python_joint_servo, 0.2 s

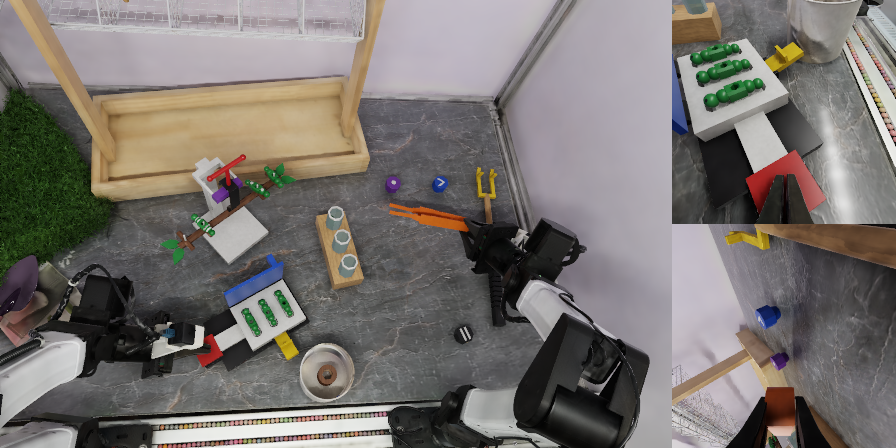R joints -29 88 36 8 -39 76, 362 -387 84, 80 27 -54, -58 13 -80, 20. L joints -11 79 18 -13 57 73, 154 129 36, -2 -85 -52, -100 2 0, 0. Camera 5 -6 865, 42 -13 -90, -6 -99 11
right.servo_j([-0.498, 1.528, 0.624, 0.144, -0.685, 1.335])
right.gripper.move(0.020)
left.servo_j([-0.185, 1.373, 0.312, -0.235, 1.001, 1.279])
left.gripper.move(0.000)

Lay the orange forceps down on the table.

right.servo_j([-0.529, 1.580, 0.694, -0.024, -0.645, 1.380])
right.gripper.move(0.000)
left.servo_j([-0.187, 1.369, 0.307, -0.230, 0.977, 1.272])
